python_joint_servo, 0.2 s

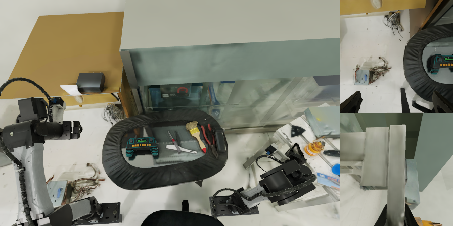R joints -71 94 15 72 -39 -93, 213 -605 126, 85 -52 -9, 6 -6 100, 19. L joints 12 76 99 -84 5 12, 272 350 308, 48 1 -87, -2 -100 -2, 93. Camera -87 -35 978, 52 -1 -85, -6 -100 -2
right.servo_j([-1.243, 1.633, 0.265, 1.254, -0.688, -1.625])
right.gripper.move(0.019)
left.servo_j([0.204, 1.328, 1.727, -1.472, 0.092, 0.206])
left.gripper.move(0.093)

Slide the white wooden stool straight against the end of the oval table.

right.servo_j([-1.083, 1.502, 0.266, 1.209, -0.514, -1.567])
right.gripper.move(0.000)
